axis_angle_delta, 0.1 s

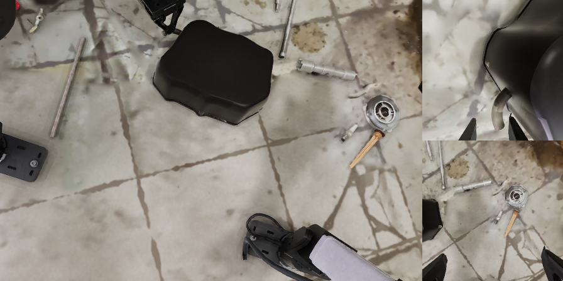R 274 -359 311, 45 0 -89, -1 -100 0, 92. L 336 88 85, -12 -32 -94, -63 -71 32, 28. Camera 2 0 698, 23 -11 -97, 31 -93 18

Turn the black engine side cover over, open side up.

right position: 0.0 0.0 0.0
left position: -0.7 -0.3 -1.5; rotation: 0.54 0.84 0.05 1.4; gripper: 2.7
